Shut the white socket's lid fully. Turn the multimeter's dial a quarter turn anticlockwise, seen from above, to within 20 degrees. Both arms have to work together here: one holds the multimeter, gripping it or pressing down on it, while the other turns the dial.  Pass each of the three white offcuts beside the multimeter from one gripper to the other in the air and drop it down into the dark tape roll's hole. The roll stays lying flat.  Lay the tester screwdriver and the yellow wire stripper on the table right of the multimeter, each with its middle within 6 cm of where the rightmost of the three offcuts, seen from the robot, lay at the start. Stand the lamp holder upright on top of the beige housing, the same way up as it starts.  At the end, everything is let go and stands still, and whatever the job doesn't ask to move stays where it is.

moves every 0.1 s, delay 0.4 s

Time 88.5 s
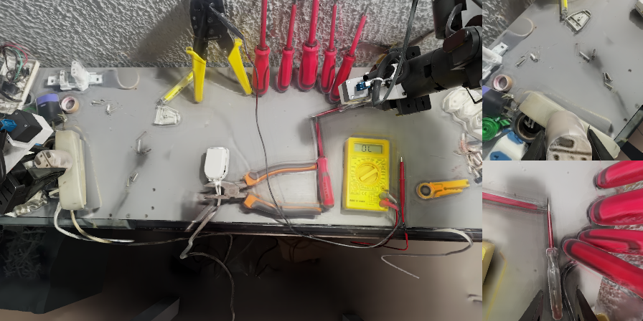C577 R547643312457589514478475594029 L417630280539584538567502426040

R502518501498499498495 L501512497496500499500
R501517501499499499492 L501510497496500499496
R501512501499499499492 L501506497497500500492
R500505500499499499492 L500504498498500500495
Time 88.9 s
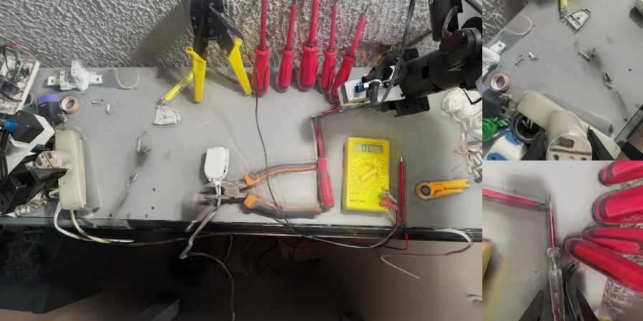C577 R547644312458590513478476595028 L417631280539584537567502426042

R500504500499500500492 L500503498
R500501501500500500493 L500502498
R500499500500500500494 L500501499
R500499499500500500495
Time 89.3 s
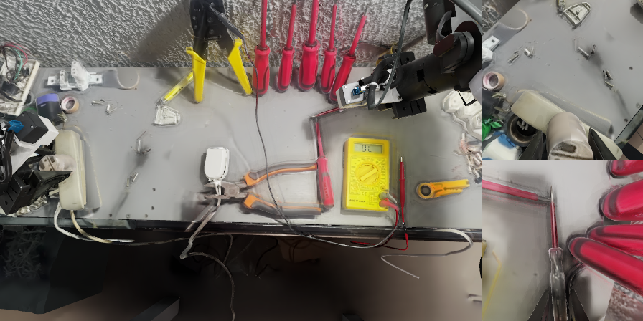C577 R547648313459591512477477595017 L417633279540585535567499426043

R500499501501500500495
R500500499500500500506
R500500499
L501500500500501500518
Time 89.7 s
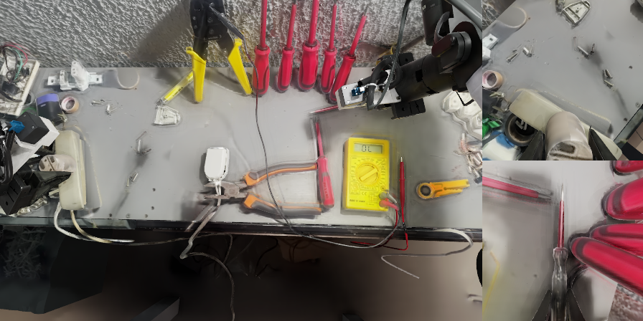C577 R547649313459591511477478595013 L417634279540585534567498426043

L501500500500501500518
L500500500501501500510
hold
hold
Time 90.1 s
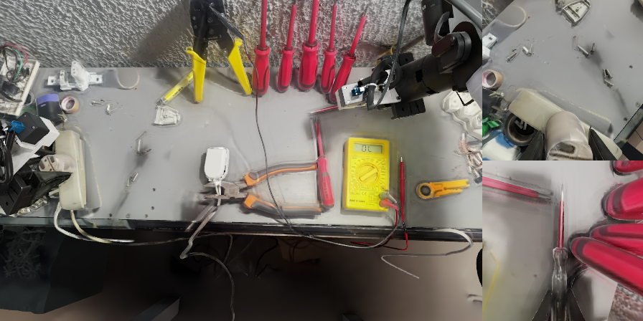C577 R547649313459591511477478595013 L417634279540585534567498426047

hold
R500498499 L500494501502500501500
R500496500 L500489502504500501500
R501492499501500500500 L500477503507500502500
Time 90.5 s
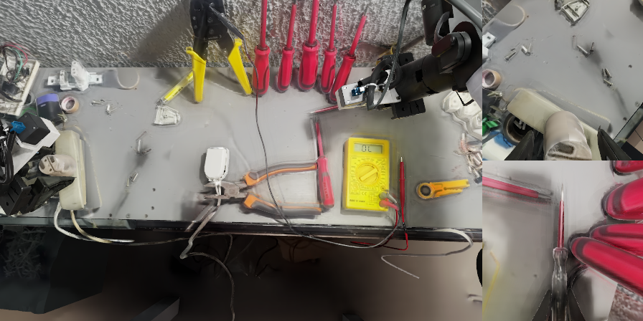C577 R547649313459591511477478595013 L417634279540585533567498426061

R502488500503500500500 L499465504511500504500
R504485497503500500500 L499452504516500505500
R506480496503500500500 L500446502517500506500
R505481498504500500500 L500461501512500504500
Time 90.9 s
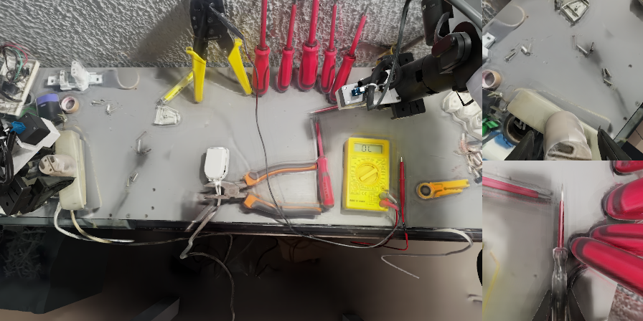C577 R547649313459591511477478595013 L417634279540585534566498425061

R507476500505500501500 L514472498508498499495
R508472500506501501500 L527478495505497495495
R508469501507500501500 L533476493505496493492
R513463496508501501500 L540478493505495491492
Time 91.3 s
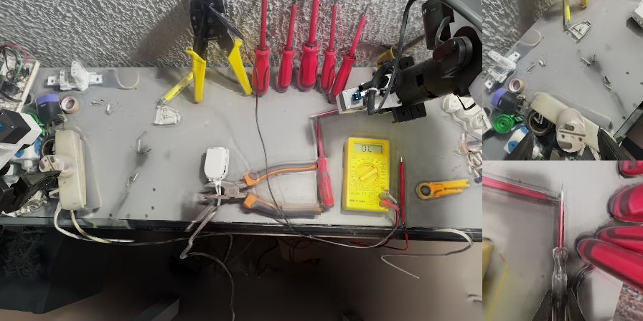C577 R548649310459591511476478595013 L416622280536582545566512426061

R518460492509501501500 L543484493504494490492
R520460490509501501500 L542490492502494489492
R521458489510501501500 L541494491501493489492
R521460486510501501500 L540497491501493489492
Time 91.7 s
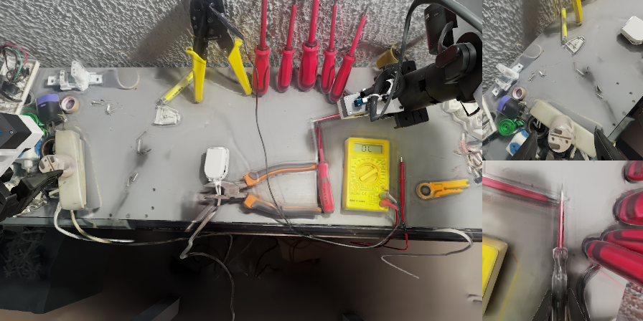C577 R548647308459591511475477594013 L423617278537578550567515427052

R521461486510501501500 L539499490501493489492
R525466482508502501500 L538500491501492490492
R529472478506504501500 L538501491501491490492
R530478475504505501500 L537501491500491490492
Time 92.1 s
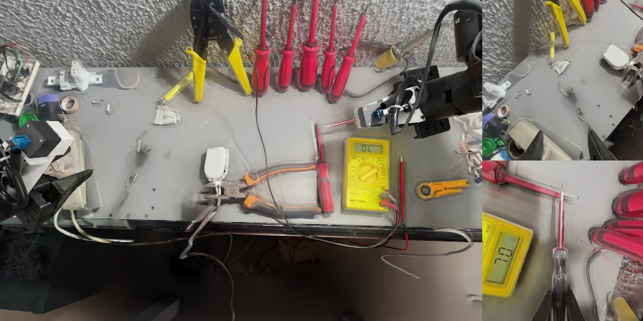C577 R553641303460590516476472593013 L437615276543573554570512429040

R531479475504505501500 L536501491500490490492
R531479475504505501500 L536501492500490490492
R530479476504505501500 L535501492500490490492
R530480476504505502500 L520499496500491492492
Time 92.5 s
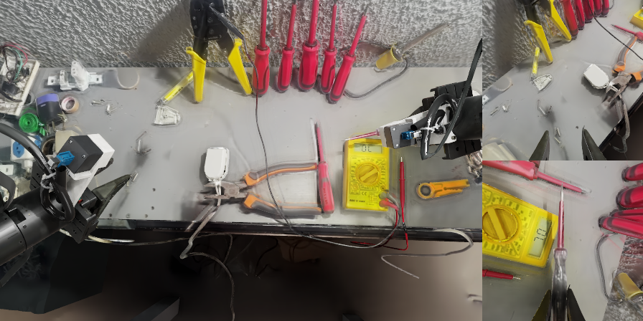C577 R561635294461590521478469592013 L451617274548567557572508431028

R530481475504505502500 L506496499499492495492
R528482477504504502500 L498494502500493497494
R527486477504504502500 L500492502501496498495
R527491476504504502500 L501492501502497498495
